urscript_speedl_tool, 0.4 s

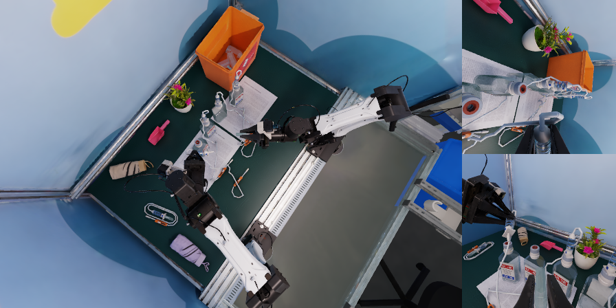R 45 688 199, -100 1 0, 0 -1 100, 10. L -130 683 120, -13 55 83, 16 -81 56, 17. Camera 941, 0 98 18, 100 0 0

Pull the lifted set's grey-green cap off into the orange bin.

speedl(in_tool([0.038, 0.112, 0.012, -0.05, -0.02, 0.01]), a=5) # right
rq_move(241) # right
speedl(in_tool([-0.002, 0.020, -0.001, -0.06, 0.10, 0.31]), a=5) # left
rq_move(255) # left
